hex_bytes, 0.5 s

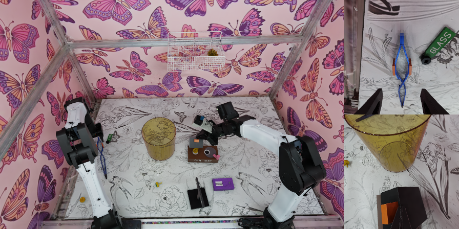R 111 747 477, -72 68 15, 22 2 98, 0. L -402 823 503, 7 99 -16, 93 0 38, 53. Camera 887, -1 77 64, 100 2 0

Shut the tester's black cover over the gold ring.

69A5BB8AB7F080C804FFF8008008008008008006A0
